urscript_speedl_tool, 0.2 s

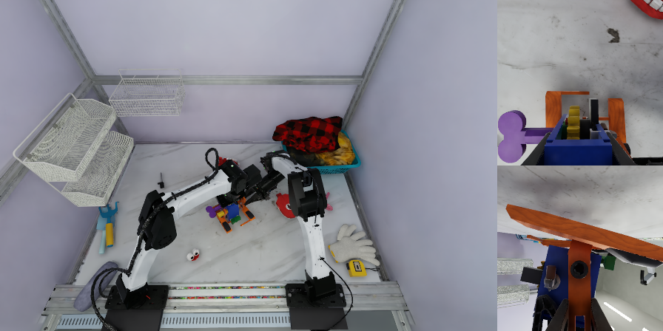R -11 776 428, -77 43 -46, 55 10 -83, 20. L -85 758 427, -27 92 29, 83 7 56, 47. Camera 883, 0 79 62, 100 -1 0

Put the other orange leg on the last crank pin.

speedl(in_tool([0.003, 0.000, -0.002, 0.01, 0.01, 0.00]), a=5) # right
rq_move(255) # right
speedl(in_tool([0.000, 0.000, 0.000, 0.00, 0.00, 0.00]), a=5) # left
rq_move(250) # left
